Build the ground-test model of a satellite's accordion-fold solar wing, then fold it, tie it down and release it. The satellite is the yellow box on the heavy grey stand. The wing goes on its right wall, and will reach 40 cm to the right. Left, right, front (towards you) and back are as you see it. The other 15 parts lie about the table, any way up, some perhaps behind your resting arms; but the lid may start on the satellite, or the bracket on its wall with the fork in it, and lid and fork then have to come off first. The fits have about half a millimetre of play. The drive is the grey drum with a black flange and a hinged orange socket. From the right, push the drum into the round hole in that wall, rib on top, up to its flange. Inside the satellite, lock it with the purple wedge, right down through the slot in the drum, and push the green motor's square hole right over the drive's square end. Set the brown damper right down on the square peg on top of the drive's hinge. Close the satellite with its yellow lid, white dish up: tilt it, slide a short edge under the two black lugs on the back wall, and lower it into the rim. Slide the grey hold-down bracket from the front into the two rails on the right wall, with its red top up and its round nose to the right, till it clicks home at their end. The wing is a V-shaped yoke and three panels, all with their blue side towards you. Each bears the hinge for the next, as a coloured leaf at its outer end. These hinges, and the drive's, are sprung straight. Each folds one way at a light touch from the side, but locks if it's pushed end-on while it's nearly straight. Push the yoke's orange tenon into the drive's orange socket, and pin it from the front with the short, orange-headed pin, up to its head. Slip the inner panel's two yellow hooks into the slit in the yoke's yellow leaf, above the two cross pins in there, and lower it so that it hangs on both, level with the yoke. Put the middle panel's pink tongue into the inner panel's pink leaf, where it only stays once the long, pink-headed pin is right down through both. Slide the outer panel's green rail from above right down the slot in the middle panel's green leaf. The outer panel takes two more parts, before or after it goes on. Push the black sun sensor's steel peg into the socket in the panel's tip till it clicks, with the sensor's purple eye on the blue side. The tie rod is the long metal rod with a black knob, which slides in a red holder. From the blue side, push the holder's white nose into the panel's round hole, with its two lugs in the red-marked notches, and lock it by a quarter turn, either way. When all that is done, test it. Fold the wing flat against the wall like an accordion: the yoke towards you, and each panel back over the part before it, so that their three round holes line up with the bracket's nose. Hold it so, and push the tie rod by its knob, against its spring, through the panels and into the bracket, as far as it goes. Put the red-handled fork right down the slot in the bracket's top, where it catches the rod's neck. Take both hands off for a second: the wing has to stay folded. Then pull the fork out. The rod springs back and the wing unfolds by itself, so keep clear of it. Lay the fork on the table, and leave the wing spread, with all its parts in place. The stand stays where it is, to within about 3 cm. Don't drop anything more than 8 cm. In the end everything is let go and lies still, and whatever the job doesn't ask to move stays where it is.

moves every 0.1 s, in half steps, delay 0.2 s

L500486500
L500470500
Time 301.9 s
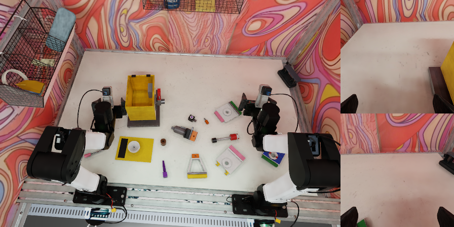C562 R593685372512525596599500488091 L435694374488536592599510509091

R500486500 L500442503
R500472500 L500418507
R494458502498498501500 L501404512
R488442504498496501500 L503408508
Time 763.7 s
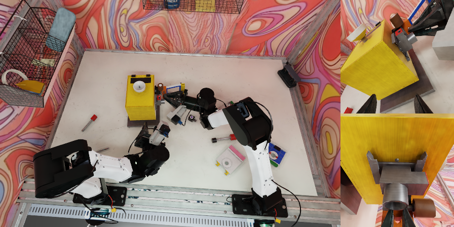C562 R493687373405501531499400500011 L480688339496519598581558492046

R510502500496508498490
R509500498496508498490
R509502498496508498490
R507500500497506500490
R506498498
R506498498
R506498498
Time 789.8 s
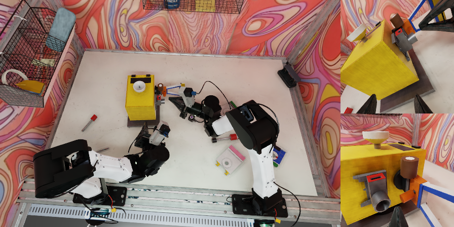C562 R499687370410500543543500590000 L480688339496519598581558492046

R498508501
R498508501
R498508501
R498508501
R498506501
R500506500
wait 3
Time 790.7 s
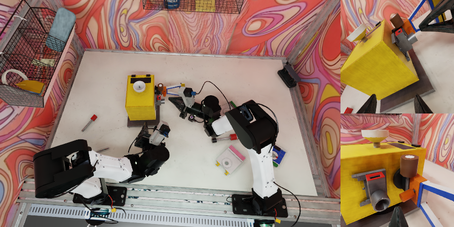C562 R499687371410500543543500590000 L480688339496519598581558492046

R496504501
R490506503
R485504503
R484500505
R485498506
R489500508
R490504507
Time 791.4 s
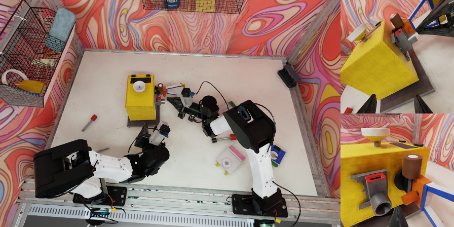C562 R497688371409500543543500590000 L480688339496519598581558492046

R492508506
R492510506
R492508506
R494508505
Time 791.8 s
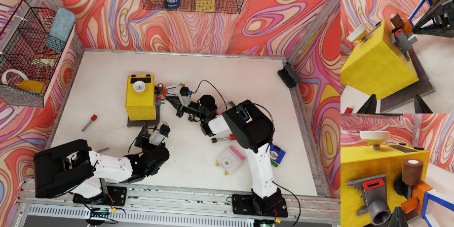C562 R495687372410499543543499590000 L480688339496519598581558492046

R495506504500500497500
R497506502
R498506501
R498506501
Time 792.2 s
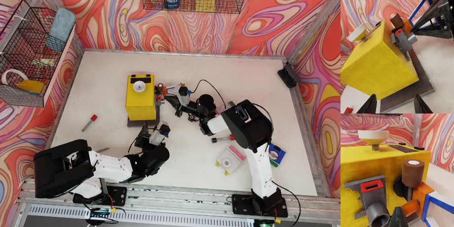C562 R495687373410499543543499590000 L480688339496519598581558492046

R497506500
R497506500
R498506501
R500506500
R500506500
R500506500
R500506500
R500506500
R500506500
R500504500
hold
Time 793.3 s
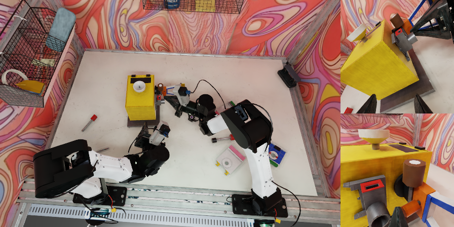C562 R494688373410499543543498590000 L480688339496519598581558492046

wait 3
R506500508498502501500
R509500516
R511498519498504501500
R510498520498506501500
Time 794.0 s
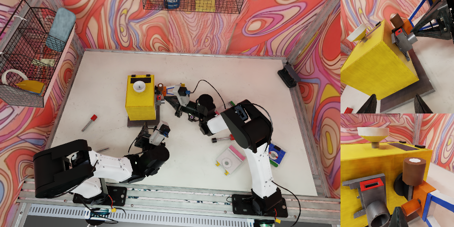C562 R494688373410500543543498590000 L480688339496519598581558492046

R511498519498506501500
R512496523498508501500
R513498525498508501500
R516498525498508501500
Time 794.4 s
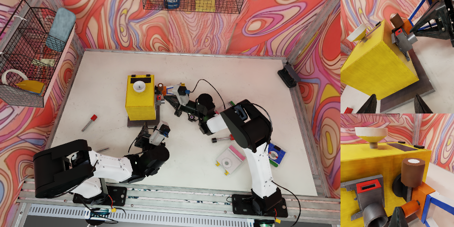C562 R494688374410500543543498590000 L480688339496519598581558492046

R518500524498508501500
R521498525498510501500
R521498525498510501500
R521496525498510501500
